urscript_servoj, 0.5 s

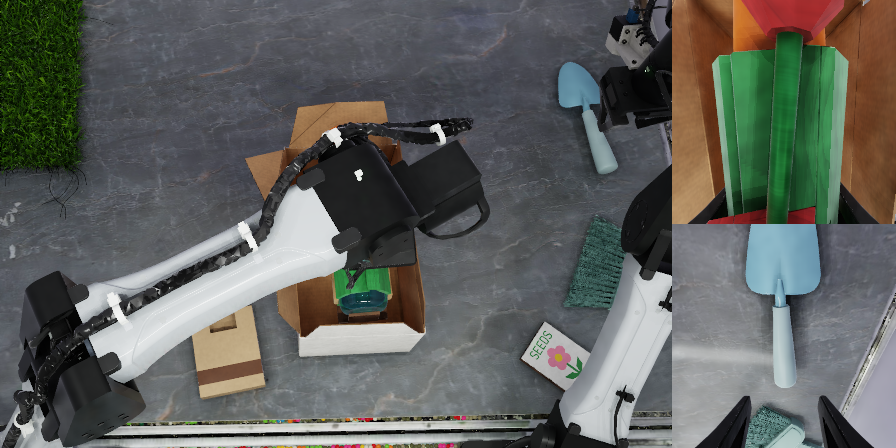R joints -17 139 136 -87 0 -24, 444 -445 89, 0 -1 -100, 11 -99 1, 54. L joints -62 122 123 -82 -13 -65, 244 -67 163, 27 -3 -96, 7 -100 5, 63. Camera 0 -2 850, 36 -6 -93, -2 -100 5
servoj([-0.3054, 2.4241, 2.3744, -1.5245, 0.0057, -0.4182]) # right
rq_move(108) # right
servoj([-1.0751, 2.1344, 2.1493, -1.4292, -0.2322, -1.1389]) # left
rq_move(82) # left

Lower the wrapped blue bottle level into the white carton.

rq_move(107) # right
servoj([-1.0936, 2.1212, 2.0384, -1.3153, -0.2540, -1.1591]) # left
rq_move(195) # left
